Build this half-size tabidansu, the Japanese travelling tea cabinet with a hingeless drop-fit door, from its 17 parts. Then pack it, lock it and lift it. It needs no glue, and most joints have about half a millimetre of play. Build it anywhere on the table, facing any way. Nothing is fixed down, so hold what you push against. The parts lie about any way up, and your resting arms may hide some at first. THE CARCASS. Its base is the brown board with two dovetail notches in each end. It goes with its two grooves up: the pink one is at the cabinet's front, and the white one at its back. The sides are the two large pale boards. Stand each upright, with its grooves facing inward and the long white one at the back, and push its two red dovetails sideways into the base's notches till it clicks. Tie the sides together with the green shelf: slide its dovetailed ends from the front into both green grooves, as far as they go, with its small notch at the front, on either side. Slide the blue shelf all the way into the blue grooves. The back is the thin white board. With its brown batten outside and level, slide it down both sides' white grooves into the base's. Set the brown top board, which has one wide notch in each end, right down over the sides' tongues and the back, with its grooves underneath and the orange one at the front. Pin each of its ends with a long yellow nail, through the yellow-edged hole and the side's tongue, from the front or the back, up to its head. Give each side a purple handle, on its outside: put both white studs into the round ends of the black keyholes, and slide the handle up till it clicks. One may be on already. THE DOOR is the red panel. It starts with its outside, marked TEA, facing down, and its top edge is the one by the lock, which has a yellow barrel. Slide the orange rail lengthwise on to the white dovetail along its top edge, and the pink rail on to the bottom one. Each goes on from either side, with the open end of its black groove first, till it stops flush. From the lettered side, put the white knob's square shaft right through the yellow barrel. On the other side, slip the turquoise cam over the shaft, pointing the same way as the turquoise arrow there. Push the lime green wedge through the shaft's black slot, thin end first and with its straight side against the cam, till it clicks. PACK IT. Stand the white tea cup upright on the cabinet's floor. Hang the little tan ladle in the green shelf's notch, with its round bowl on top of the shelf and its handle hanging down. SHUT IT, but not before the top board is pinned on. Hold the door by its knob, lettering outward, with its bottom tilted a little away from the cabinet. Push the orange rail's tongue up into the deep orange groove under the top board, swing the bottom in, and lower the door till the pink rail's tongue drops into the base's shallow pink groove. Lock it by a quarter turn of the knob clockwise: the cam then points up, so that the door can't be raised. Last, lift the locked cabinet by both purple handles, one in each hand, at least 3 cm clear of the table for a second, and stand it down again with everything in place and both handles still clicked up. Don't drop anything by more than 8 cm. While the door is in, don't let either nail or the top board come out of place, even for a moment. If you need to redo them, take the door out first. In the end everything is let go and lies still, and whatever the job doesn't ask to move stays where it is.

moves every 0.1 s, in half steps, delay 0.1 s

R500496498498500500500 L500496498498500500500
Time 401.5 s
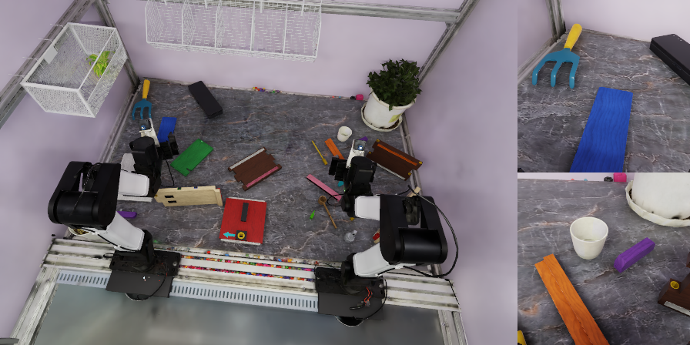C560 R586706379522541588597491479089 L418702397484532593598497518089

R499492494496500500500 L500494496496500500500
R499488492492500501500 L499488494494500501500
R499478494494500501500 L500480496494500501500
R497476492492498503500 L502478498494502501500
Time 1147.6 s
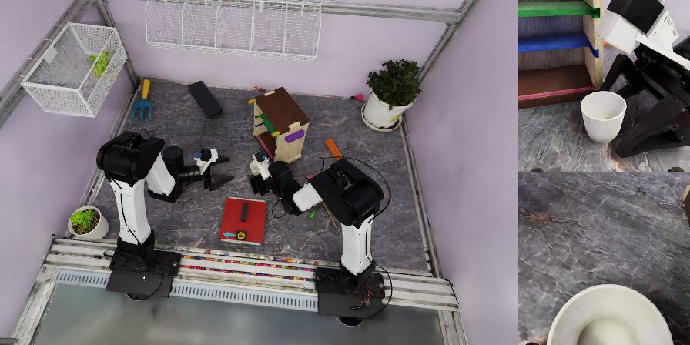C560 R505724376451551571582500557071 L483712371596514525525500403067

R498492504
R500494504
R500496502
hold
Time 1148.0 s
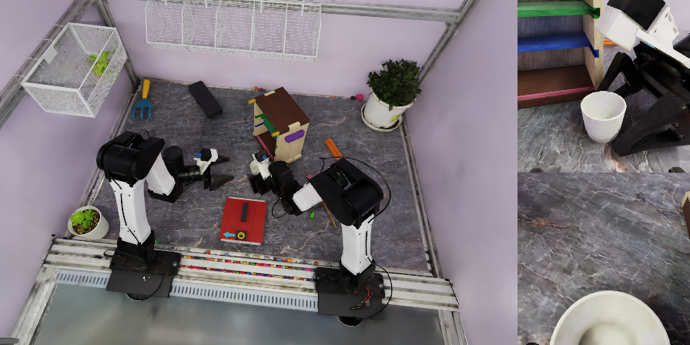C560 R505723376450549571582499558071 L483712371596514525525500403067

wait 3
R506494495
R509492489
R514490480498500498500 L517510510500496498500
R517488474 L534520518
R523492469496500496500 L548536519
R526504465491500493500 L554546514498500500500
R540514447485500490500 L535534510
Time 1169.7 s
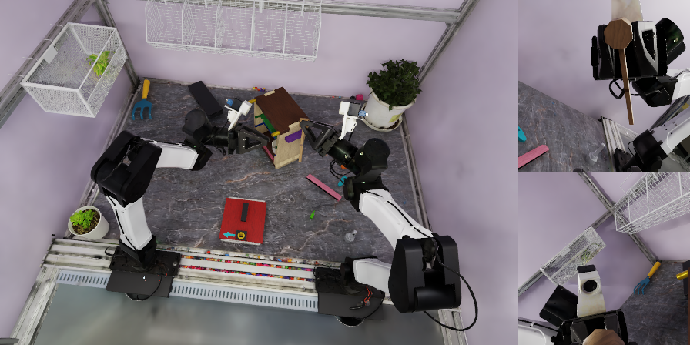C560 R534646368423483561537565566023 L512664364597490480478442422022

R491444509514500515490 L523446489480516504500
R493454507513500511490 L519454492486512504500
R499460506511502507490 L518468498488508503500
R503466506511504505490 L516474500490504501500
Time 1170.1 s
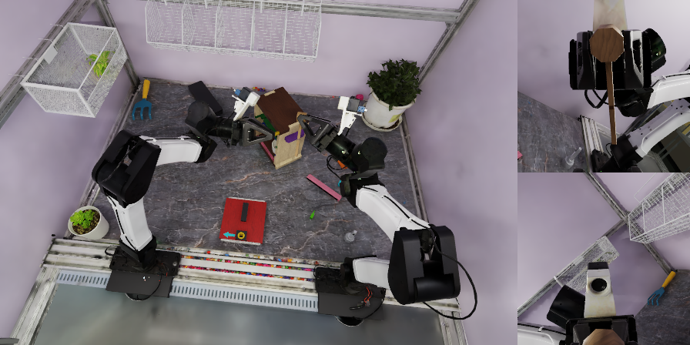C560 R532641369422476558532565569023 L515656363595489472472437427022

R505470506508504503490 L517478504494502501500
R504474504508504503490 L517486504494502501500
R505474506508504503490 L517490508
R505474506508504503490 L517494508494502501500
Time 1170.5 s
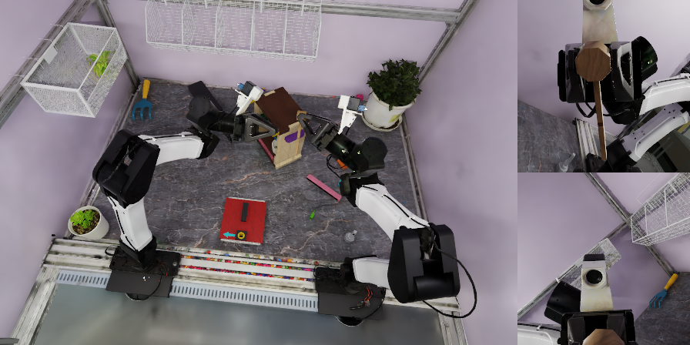C560 R532640369422475558531565569023 L517651363595488470469438427022

R502480504506504503490 L517498510492502501500
R502488504 L517502508492500503500
R500496502 L513504505494500503500
L508504503
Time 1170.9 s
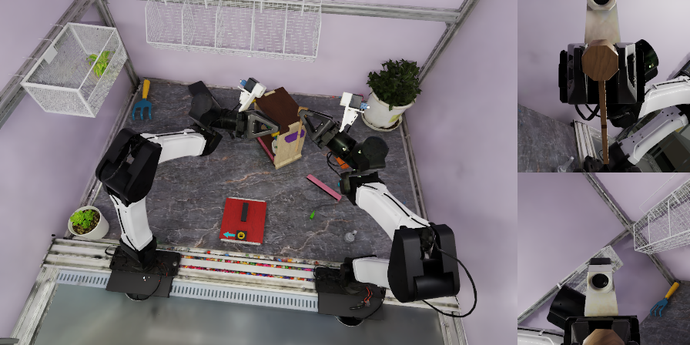C560 R532638369424472558532563571023 L518650364594488469468438428022

L507504505
L507504505
L507504505
L506506503
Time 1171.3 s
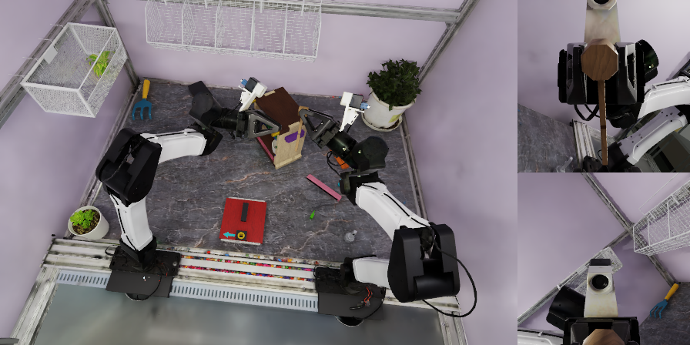C560 R532637369424472559532563571023 L519649364594488469468438429022

L504506504
L504504504
L503504506
L502502504
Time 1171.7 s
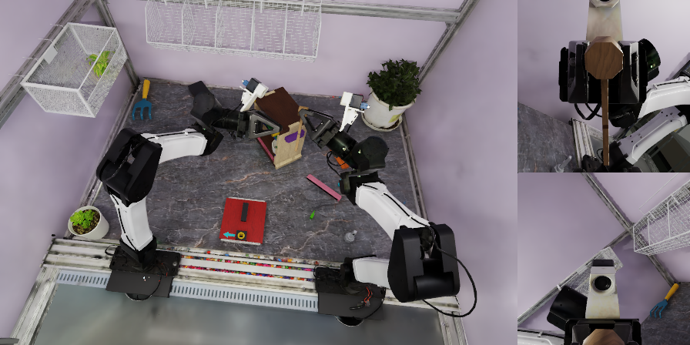C560 R532637369424472559532563571023 L519650364594488468468436430022

L500500504
hold
hold
hold
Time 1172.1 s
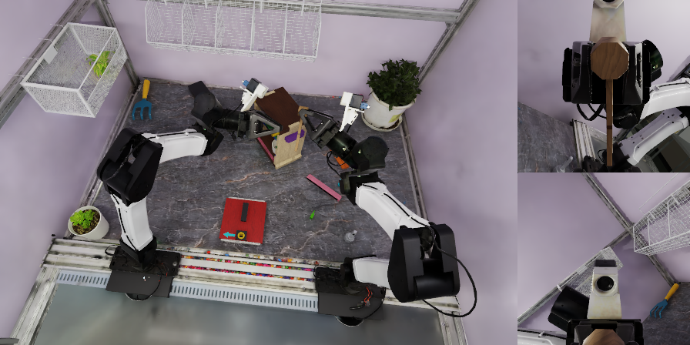C560 R532637369424472559532563571023 L520650364594488469469436430022

hold
L510494497
L519492494
L529490491498500500500
L531490490
L531494492
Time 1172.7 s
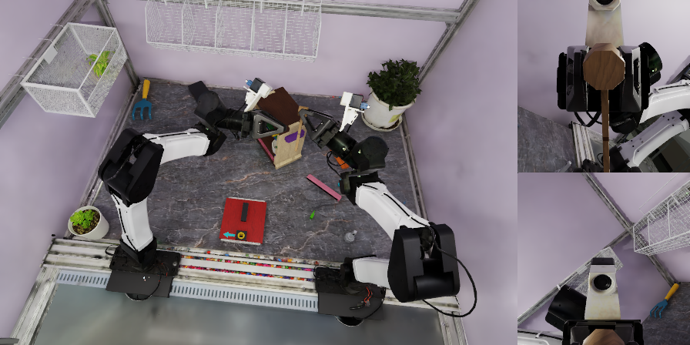C560 R532637369424472559532563571023 L523649363594488469468437429022

L532494494
L530498495
L526500495
L522502498
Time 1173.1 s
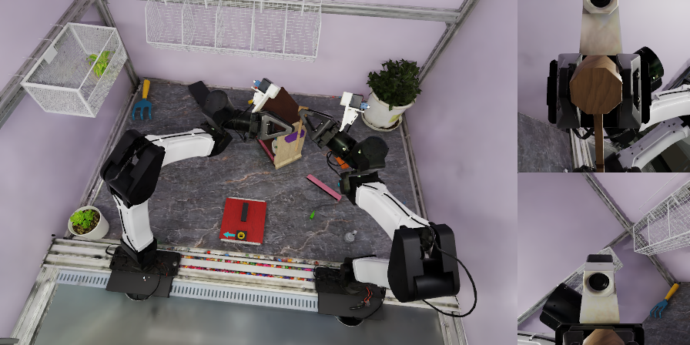C560 R532637369424472559532563571023 L527647361594487469468436430022

L514504500
L514502500
L514502500
L518500498
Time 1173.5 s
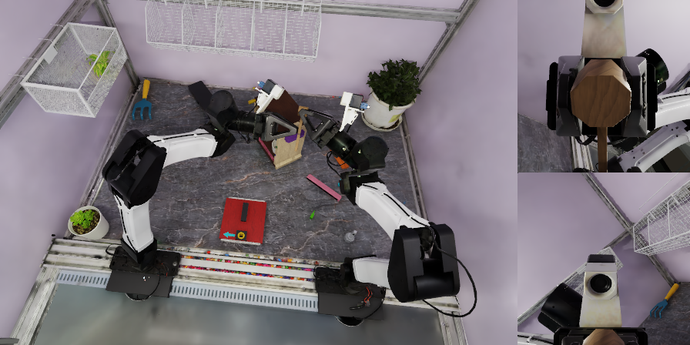C560 R532637369424472559532563571023 L530648361594488470469436430022

L518500496
L512502497
L506502499
hold
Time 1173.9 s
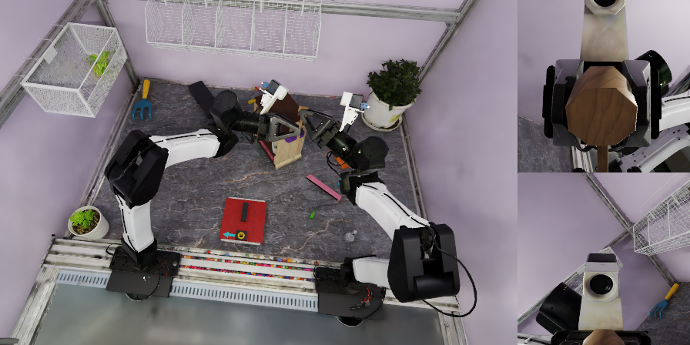C560 R532637369424472559532563571023 L532647360594488470469436430022

hold
hold
L500502500500502502478
L500502500500502502478
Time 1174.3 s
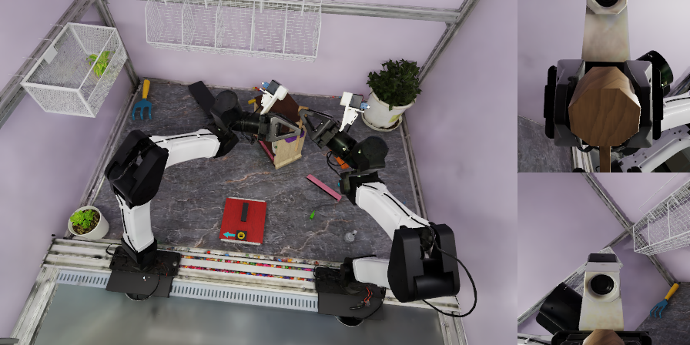C560 R532637369424472559532563571023 L532648360595488470469436430015

L500500500500502502493
hold
hold
hold
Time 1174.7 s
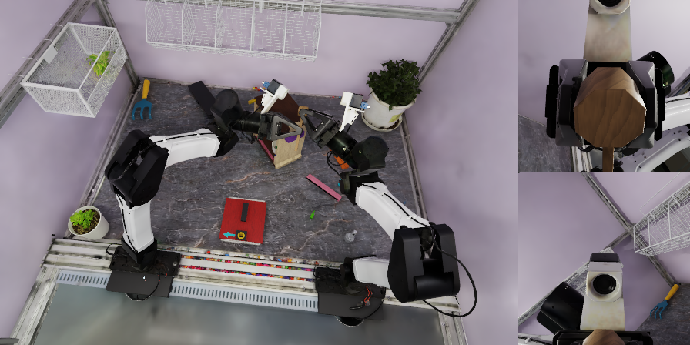C560 R532637369424472559532563571023 L533647360595488470470435430004

hold
hold
hold
hold
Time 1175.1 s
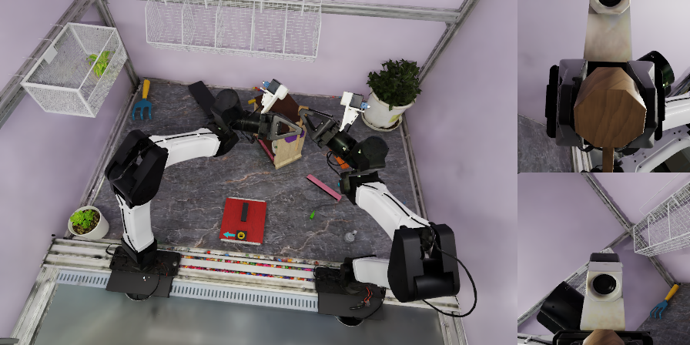C560 R532637369424472559532563571023 L533647360595488470470435430004

R500502500500500498530
R500502500500500498530
R500502500500500498525
hold
R502496498
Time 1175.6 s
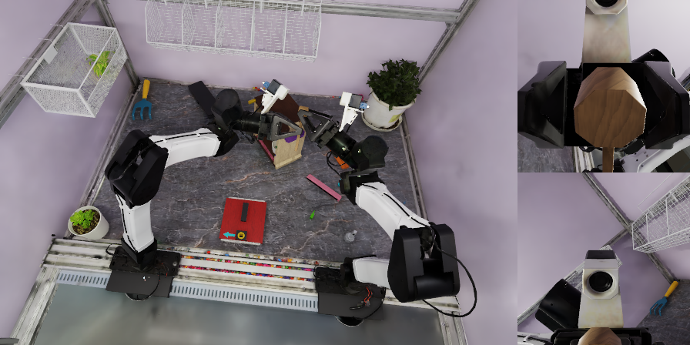C560 R532638370424473559532564570052 L533648361595489470470436429004

R502494498
R502494498
R502494498
R502496498
R502496498
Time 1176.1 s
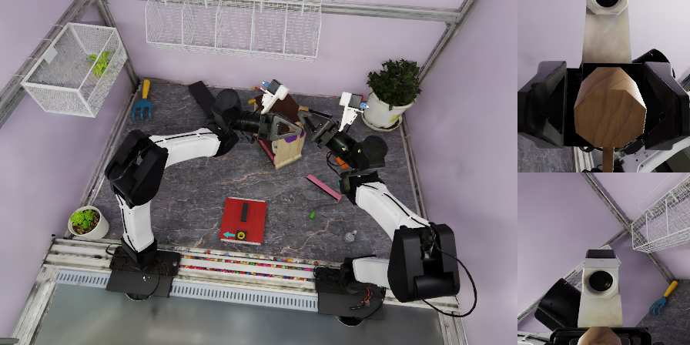C560 R532638370424473559532563570052 L533648361595489470470435430004

R502496498
R502496498
R502496498
R502496498
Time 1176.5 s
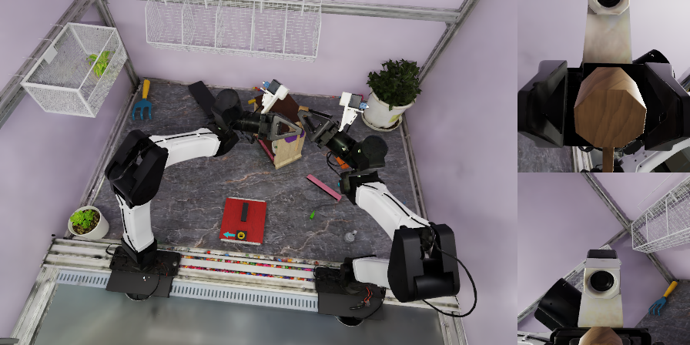C560 R532638370424473559532563570052 L533648361595489470470435430004

R502496498
R502496498
R502496498
R502496498
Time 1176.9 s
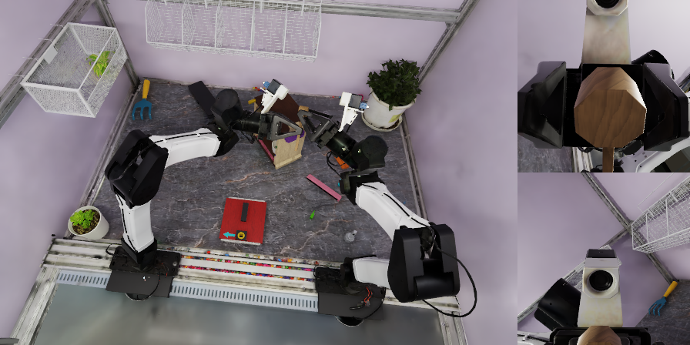C560 R532638370424473559532563571052 L533648360595489470470435430004

hold
hold
hold
hold
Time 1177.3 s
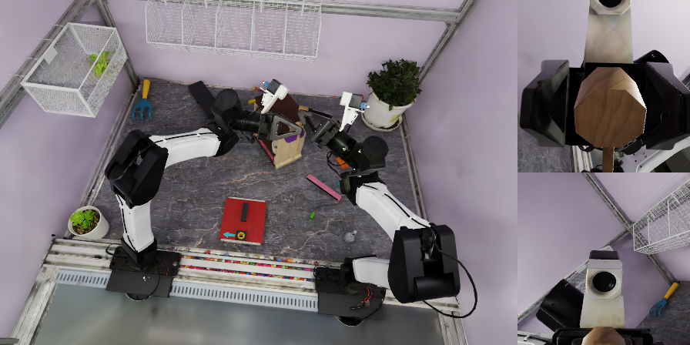C560 R532637369424473559532563571052 L533647360595489470470435430004

hold
R503502494500498502500
R509504487500496502500
R512508481498494500500
R516516478496494500500
R520532484491496495500
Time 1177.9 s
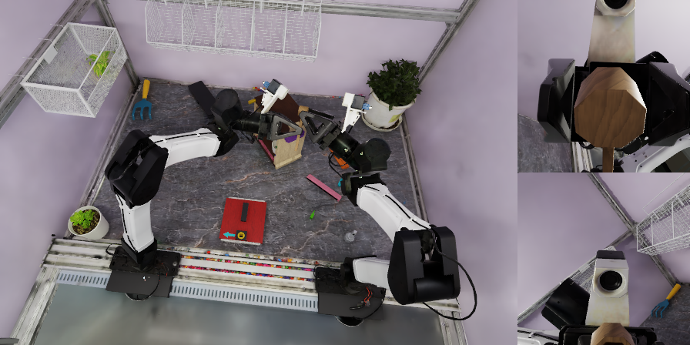C560 R533637367423471557531561573052 L533647360595489470470435430004

R523548489487500491500
R532560498480506484500
R537568504474512481500
R544572511469520475500 L480516502506492499497
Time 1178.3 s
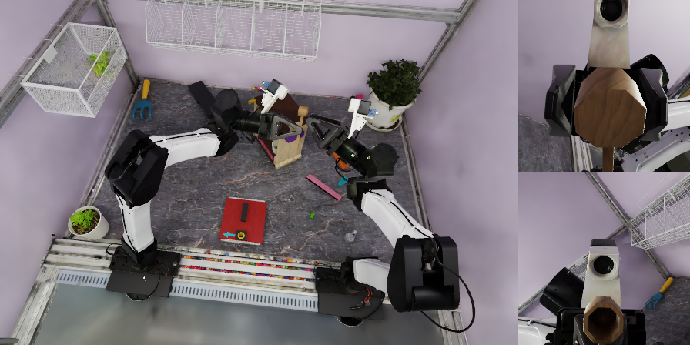C560 R538640365423476559535561571052 L533647360595489470470435430004

R546580517465526472500 L460528504514484500497
R546586517462528468500 L441544513524472501497
R550584516462528464500 L428534524536464498497
R540566514469522471500 L443508529534468494497
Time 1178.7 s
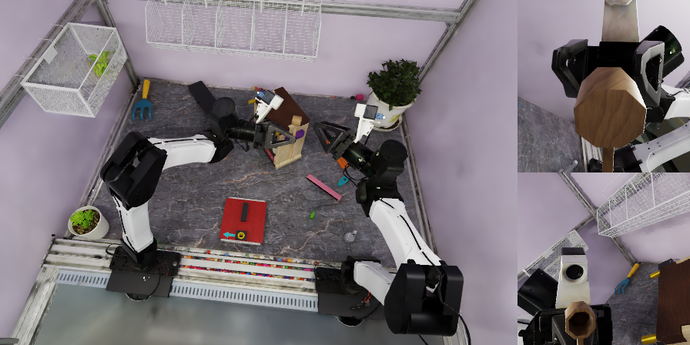C560 R544646365428492569551562560052 L528656360596492474475437427004

R537560508471520471500 L447516530534468498497
R534560502471520471500 L447530532532468500497
R536554498473520473500 L441540531530468503497
R538550496475520471500 L440542539532466502497
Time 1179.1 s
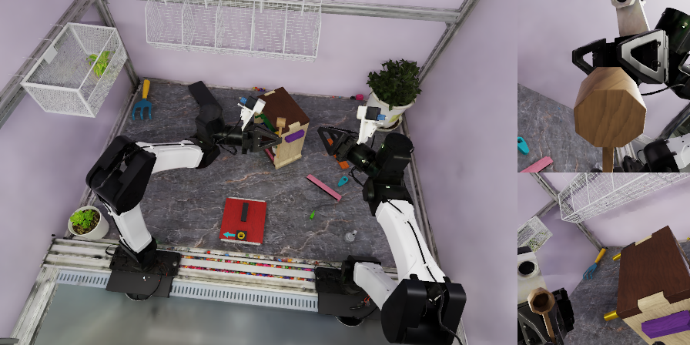C560 R549652366435509576564560548052 L520662363599495486486448416004

R538552494472518469500 L443542545537466504497
R536548494475518471500 L448534542536468502497
R537548492474518469500 L451532548538468502497
R539548490474518469500 L456536553540466501497
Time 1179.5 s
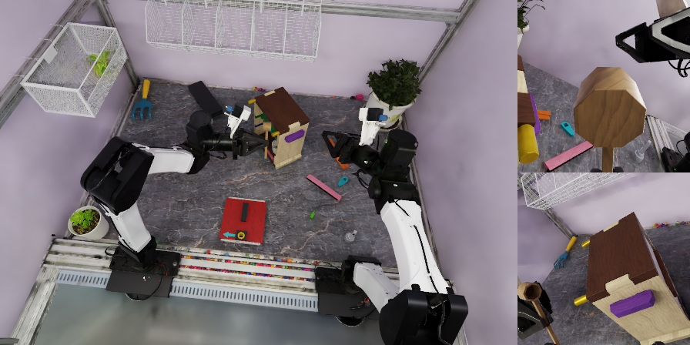C560 R554656365444524579576554537052 L512672369600500500500457410004

R537542492477516470500 L460536553536468502497
R539542490477518470500 L465548562535466504497
R539544490474518469500 L468554570533466504497
R537542490475516471500 L472550570533466504497
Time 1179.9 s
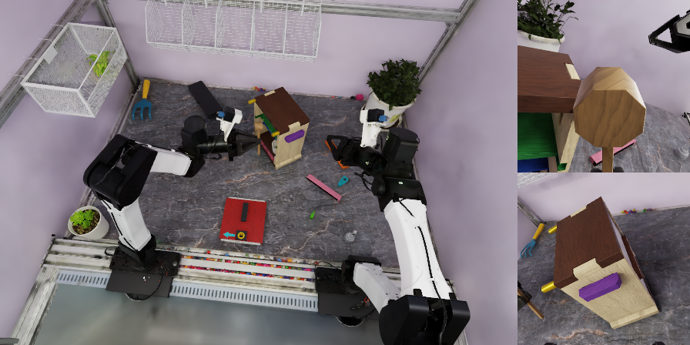C560 R559659364455538581585545526052 L507679377599501514514472405004

R537540490475516471500 L474550573531466505497
R537542490475516471500 L476546575533466504497
R537546490473516471500 L479542579533466504497
R533544490473516471500 L484536588532466502497
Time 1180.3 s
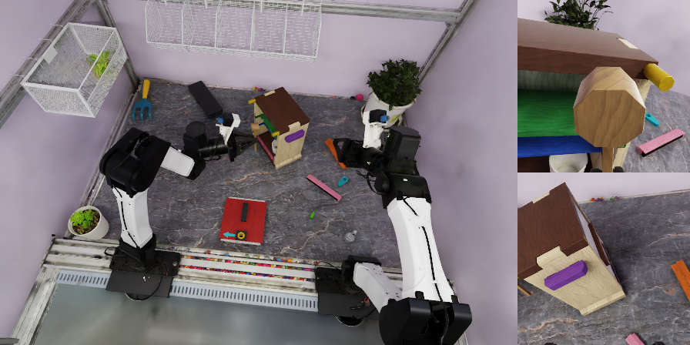C560 R565662363468550581593534516052 L504690386596502528528483405004

R533542492475516471500 L488526594534466500497
R533540492475514471500 L490520592532466500497
R532538494477516472500 L491524582524470501497
R528534497477514474500 L494522569516476502497
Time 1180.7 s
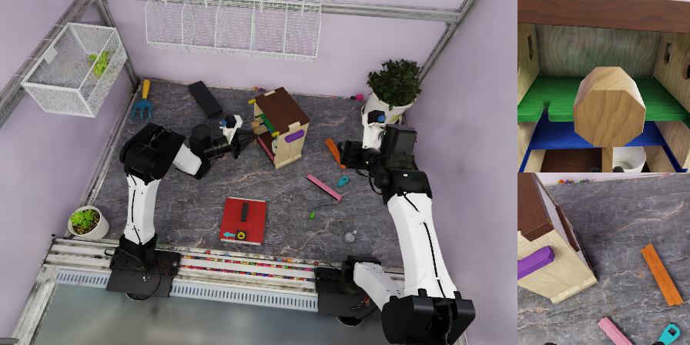C560 R569666362481560578597522506052 L504699398592501540540494409004

R520528498482512480500 L494512551512482501497
R514522500484510486500 L497514541506486501497
R510518501489506489500 L498514534504490502497
R506516503489504491500 L502516534502492502497
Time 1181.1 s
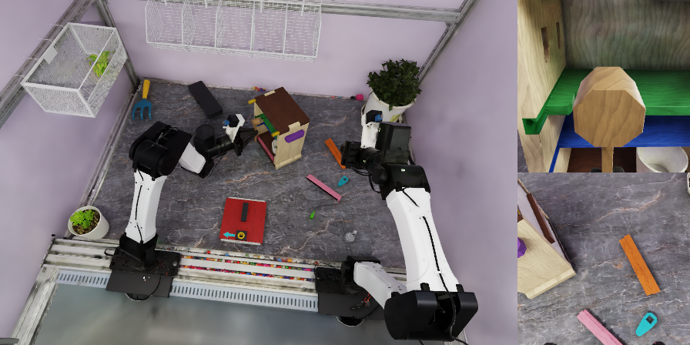C560 R572668362491566575599514500052 L505702404589500546546498411004

R504514502491504493500 L501516528500492502497
R500512502491502495500 L504512522500494502497
R498512500492502497500 L508508517
R500510500492502499500 L512506517500498500497
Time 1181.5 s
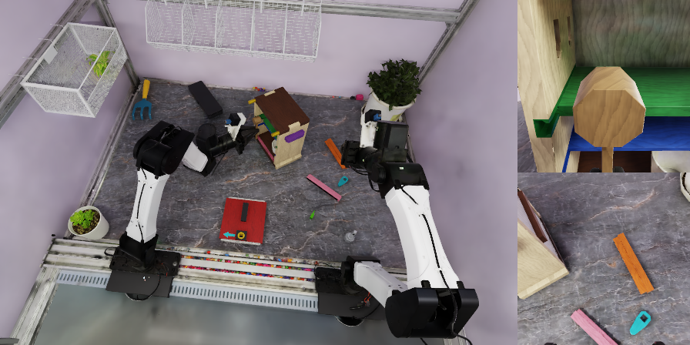C560 R572668363494567574599511499052 L506704408588499548548500412004

R498512500492500499500 L512506519
R500510498 L514510517
R498508498 L511510511
L507510507
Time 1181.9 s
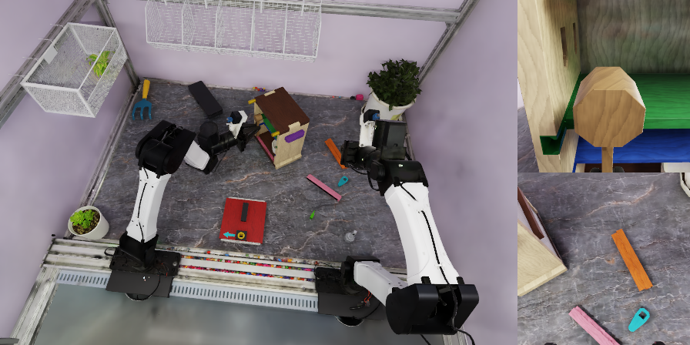C560 R572670363494569572599510498052 L507703410588498548548501412004

L503512506
L503512506
L503510506
L502510504
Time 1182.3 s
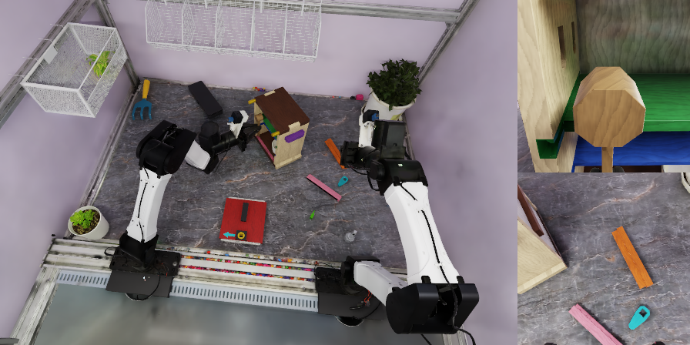C560 R572670362494570571599510498052 L508703410588498548548500412004

L500506502
hold
hold
hold
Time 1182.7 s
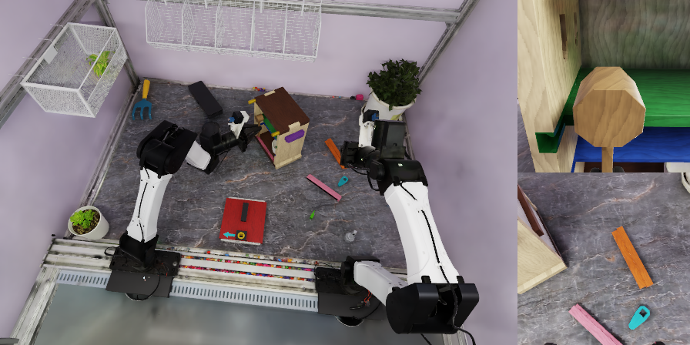C560 R572670363494570571599510498052 L508705410587500549549499413004

hold
L504500504
L511500507
L513502509502500498497
L511502505
L508504503
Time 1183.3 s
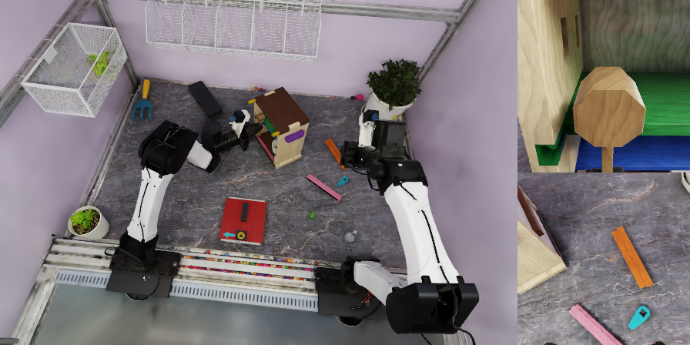C560 R572670363494570571599510498052 L509705412587499549549500413004

L504498502
L504496502
L504498502
L506498501
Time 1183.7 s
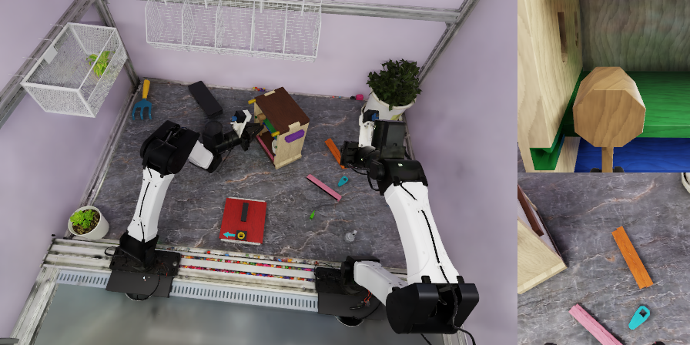C560 R572670363494570571599510498052 L510705412587499549549500413004

L504500502
hold
hold
hold
